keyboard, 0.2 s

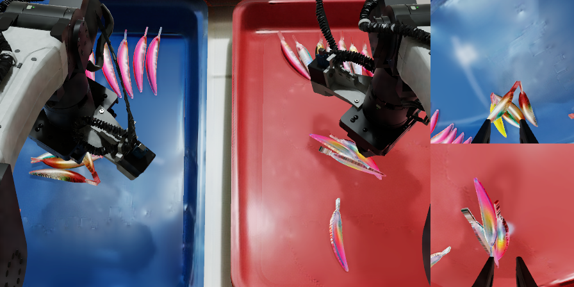R 212 814 426, 0 100 -1, 70 1 72, 23. L -170 799 412, 0 100 -1, -55 -1 -84, 31. Camera 859, 0 89 46, 100 0 0

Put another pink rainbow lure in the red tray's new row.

R> d5 r3 w2 i1 e2 x5 L> f5 w5 i1 z7
